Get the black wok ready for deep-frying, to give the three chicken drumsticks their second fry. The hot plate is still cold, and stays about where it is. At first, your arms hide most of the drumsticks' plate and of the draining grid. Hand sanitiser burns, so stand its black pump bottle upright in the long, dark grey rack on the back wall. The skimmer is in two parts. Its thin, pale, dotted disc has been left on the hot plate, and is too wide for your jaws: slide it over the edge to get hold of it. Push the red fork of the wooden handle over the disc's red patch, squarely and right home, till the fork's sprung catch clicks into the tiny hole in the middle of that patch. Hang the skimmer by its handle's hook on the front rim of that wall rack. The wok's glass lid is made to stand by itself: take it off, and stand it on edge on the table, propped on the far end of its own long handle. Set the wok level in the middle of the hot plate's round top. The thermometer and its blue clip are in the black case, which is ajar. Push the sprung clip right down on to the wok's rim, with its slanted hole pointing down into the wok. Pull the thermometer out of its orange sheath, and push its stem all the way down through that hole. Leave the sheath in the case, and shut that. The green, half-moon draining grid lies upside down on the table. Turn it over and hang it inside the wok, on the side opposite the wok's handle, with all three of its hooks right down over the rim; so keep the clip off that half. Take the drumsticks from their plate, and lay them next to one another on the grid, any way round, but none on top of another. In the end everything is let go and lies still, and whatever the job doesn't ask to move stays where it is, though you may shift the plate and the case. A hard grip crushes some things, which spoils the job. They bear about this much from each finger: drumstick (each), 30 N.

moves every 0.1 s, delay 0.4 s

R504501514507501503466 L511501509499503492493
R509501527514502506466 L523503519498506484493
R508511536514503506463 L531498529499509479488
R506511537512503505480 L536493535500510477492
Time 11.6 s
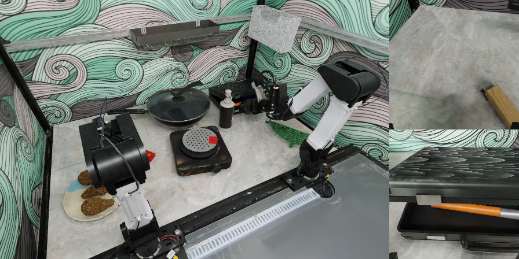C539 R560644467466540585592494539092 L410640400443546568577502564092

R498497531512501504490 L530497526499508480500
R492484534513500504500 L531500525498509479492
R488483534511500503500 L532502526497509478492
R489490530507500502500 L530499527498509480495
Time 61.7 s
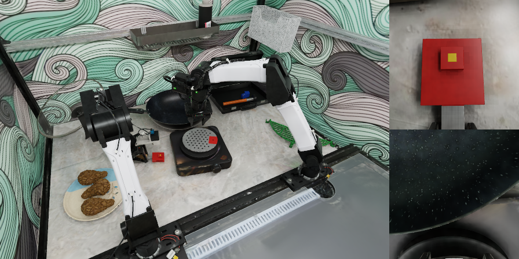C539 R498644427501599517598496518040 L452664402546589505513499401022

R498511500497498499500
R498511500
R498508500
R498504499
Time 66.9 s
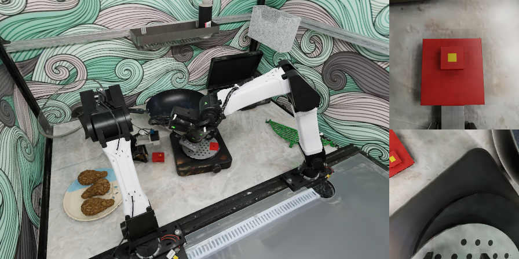C539 R493645399474578557537454581036 L452664402546589505513499401022

R502462482524483506495
R505462482524484506500
R506461483524484506500
R510461484524485506500
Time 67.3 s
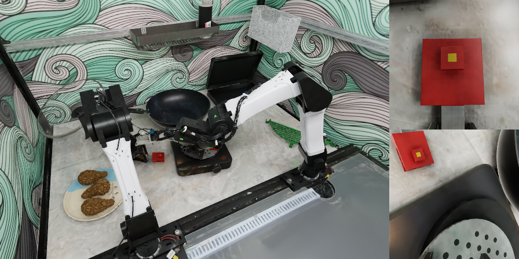C539 R494645394464569563521440577034 L452664402546589505513499401022

R512461484524486507500
R515461484524488507500
R517461484524489507500
R520460485525490508500
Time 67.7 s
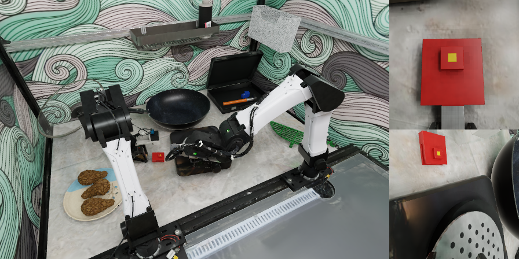C539 R498645388452555568501423563031 L452664402546589505513499401022

R523459487525491508500
R526460489524492508495
R529461489523493509495
R526471492519495510500
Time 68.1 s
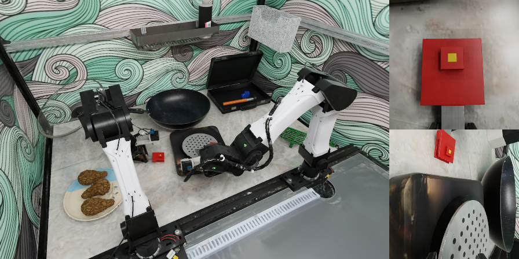C539 R504645384443544570488412546031 L452664402546589505513499401022

R522480494514497510500
R514482497508499511500
R506485500504501511500
R501488501501502510500
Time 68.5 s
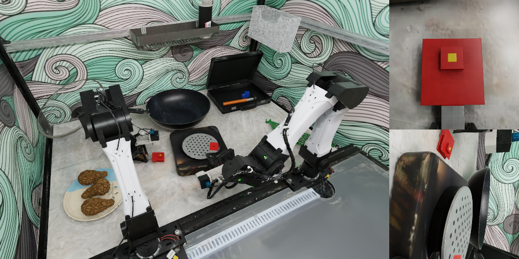C539 R515644380434528569479404518026 L452664402546589505513499401022

R500491503500503509500
R500492503500503508500
R501491504499503508500
R500491504499503508500
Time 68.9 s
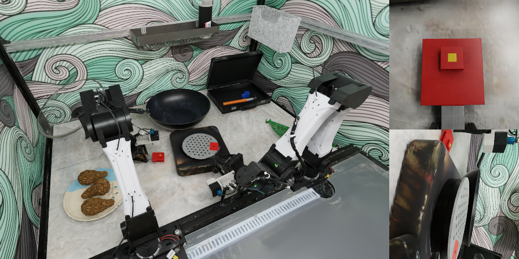C539 R518646380431521569479403509026 L452664402546589505513499401022

R501491504499503508500
R500491504499503507500
R501490504499504507500
R500487504499504508500
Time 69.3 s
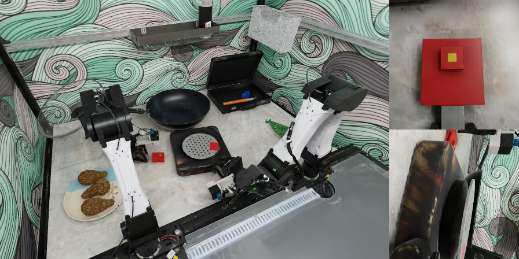C539 R518649380431521569479403508026 L452664402546589505513499401022

R500485504499504508500
R500484504498503509500
R501483504499504508500
R501483504499504508500
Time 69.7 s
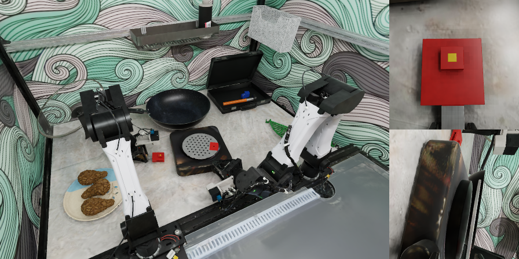C539 R518651380431521569478403507026 L452664402546589505513499401022

R501483504499504507500
R500484503499503507500
R500486502498502506500
R499488501498501505500
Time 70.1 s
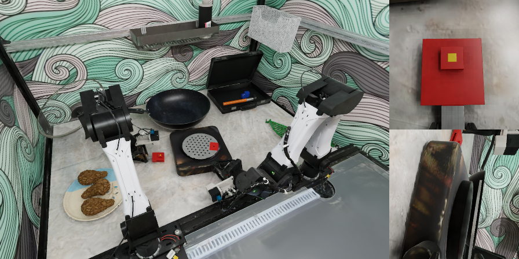C539 R518651380431520569479403508026 L452664402546589505513499401022

R500494501499501503500
hold
hold
R500502500
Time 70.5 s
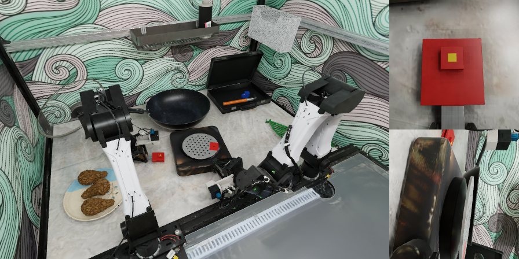C539 R518649381431518570483402508026 L452664402546589505513499401022

R500502500
R500502500
R500502500
R500502500
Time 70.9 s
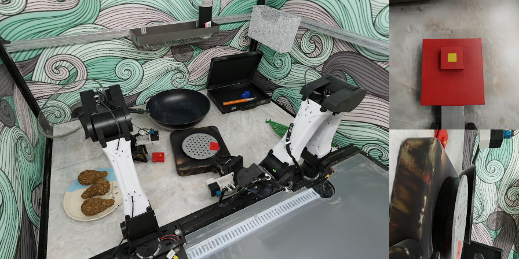C539 R518647381432516571485401509026 L452664402546589505513499401022

R500502500
R500502500
R500502499
R490501504499494500500
R479500508498489500500
R476503513498489499500
R474503510499490499500
R479501501500491500500
R482502500500493500500
R483501500501494500500
R483502502501495499500
